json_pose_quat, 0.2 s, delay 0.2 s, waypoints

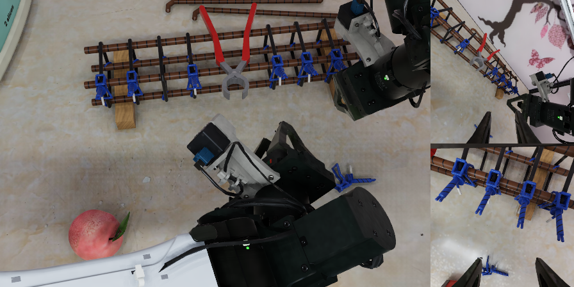R 392 -211 125, 34 16 -93, 44 -90 1, 64. L 272 -73 210, 94 -4 -33, 24 -61 76, 29. Camera 4 -2 710, 47 0 -88, -1 -100 -1
{"right": {"position": [0.392, -0.211, 0.125], "rotation": [0.039, -0.957, -0.221, -0.185], "gripper": 0.064}, "left": {"position": [0.272, -0.073, 0.210], "rotation": [0.271, 0.735, 0.349, 0.513], "gripper": 0.029}}

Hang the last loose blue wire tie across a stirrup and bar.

{"right": {"position": [0.379, -0.212, 0.129], "rotation": [0.059, -0.911, -0.349, -0.211]}, "left": {"position": [0.271, -0.072, 0.210], "rotation": [0.271, 0.736, 0.349, 0.513]}}
